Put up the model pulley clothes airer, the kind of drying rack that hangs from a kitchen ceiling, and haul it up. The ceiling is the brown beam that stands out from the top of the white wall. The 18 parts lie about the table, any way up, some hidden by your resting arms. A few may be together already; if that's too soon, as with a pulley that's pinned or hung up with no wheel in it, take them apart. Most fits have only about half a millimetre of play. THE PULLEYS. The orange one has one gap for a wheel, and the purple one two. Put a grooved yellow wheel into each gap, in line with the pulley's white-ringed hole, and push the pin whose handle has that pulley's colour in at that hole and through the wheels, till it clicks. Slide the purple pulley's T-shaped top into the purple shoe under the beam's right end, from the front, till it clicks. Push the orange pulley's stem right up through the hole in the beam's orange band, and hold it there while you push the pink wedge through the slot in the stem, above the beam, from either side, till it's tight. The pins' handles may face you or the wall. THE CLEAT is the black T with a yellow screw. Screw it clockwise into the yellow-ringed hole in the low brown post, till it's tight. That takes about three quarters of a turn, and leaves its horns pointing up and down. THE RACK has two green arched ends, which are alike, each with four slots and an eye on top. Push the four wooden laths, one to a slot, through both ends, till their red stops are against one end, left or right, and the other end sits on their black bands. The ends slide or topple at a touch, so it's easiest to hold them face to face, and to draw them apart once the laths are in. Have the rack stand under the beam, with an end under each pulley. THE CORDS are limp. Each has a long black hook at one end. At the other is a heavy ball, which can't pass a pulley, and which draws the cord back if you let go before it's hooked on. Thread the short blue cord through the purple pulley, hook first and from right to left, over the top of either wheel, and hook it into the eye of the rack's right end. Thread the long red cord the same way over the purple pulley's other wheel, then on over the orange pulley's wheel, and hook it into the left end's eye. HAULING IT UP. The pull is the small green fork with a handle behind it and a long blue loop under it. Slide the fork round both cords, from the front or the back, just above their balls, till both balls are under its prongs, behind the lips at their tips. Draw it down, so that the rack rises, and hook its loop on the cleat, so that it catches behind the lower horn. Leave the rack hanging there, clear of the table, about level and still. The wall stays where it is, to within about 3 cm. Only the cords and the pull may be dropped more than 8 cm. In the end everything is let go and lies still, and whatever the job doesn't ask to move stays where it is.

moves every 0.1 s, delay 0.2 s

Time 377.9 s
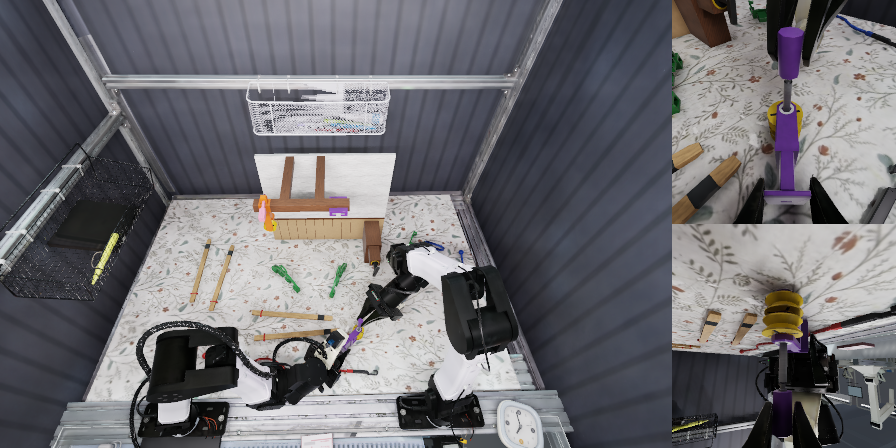C551 R517704328432563463549502413013 L508719319564543563570499429028

R499505500
R499505500
R499504500
R499504500
R499504500
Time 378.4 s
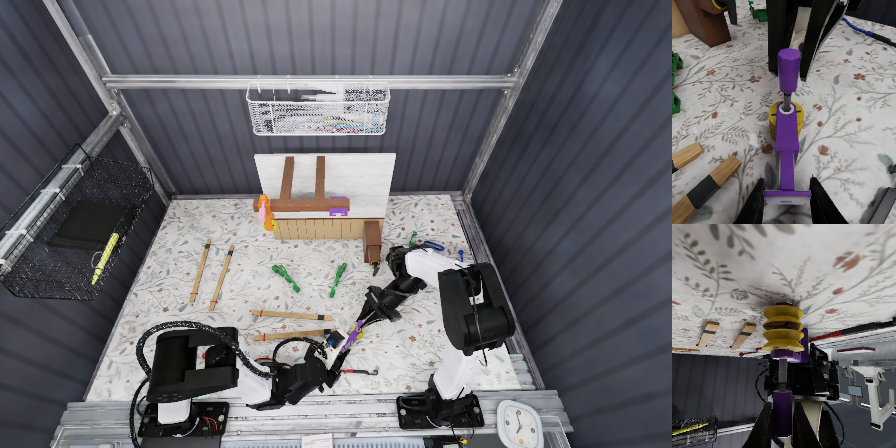C551 R517707328432563463549501413013 L508719319564543563570499429028

R499505500
R499505500
R499505500
R499505499
R499505500
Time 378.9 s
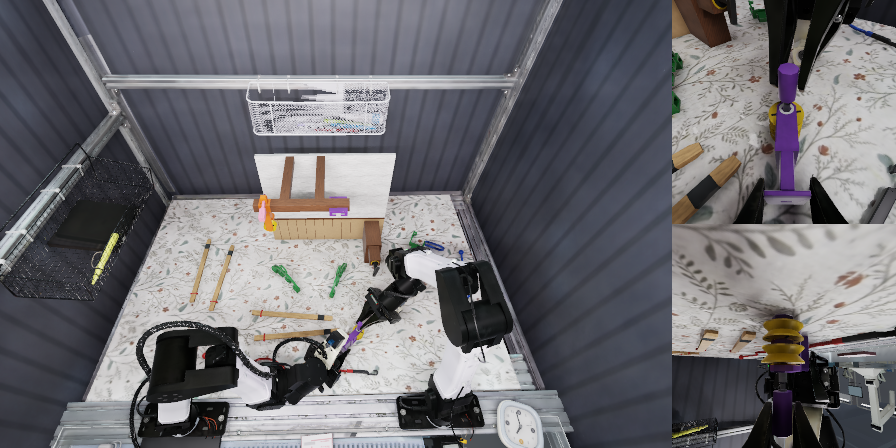C551 R517709328432563463549501413013 L508719319564543563570499429028

R499505500
R499505500
R499505499
R499505499
R499503500
